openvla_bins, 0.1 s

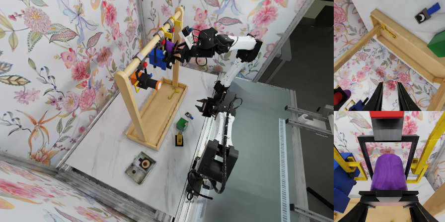R 43 -316 757, -90 -18 40, 38 -76 53, 65. L 180 -41 823, -53 -28 80, -28 95 14, 26. Camera 883, -1 -56 -83

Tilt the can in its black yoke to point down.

128 129 129 131 122 132 149 128 128 128 128 128 128 73
